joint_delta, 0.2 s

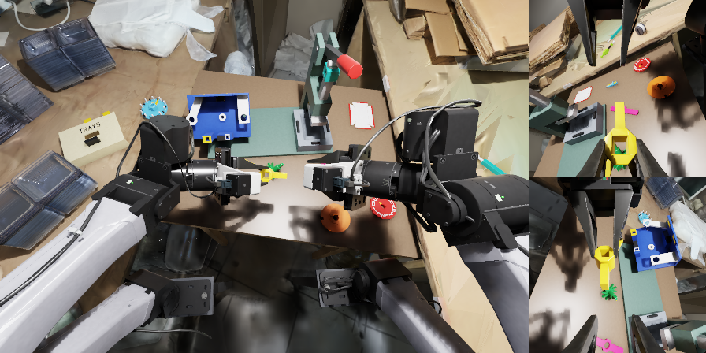R joints 5 48 50 -52 -42 -78, 205 -96 223, 41 71 -57, 86 -9 51, 32. L joints -21 65 36 -7 57 64, 219 0 187, 11 -94 -33, -85 8 -51, 26. Camera 32 10 599, 41 -4 -91, -6 -100 1

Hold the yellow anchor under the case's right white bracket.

R507491485510473483501 L500500500500500500474
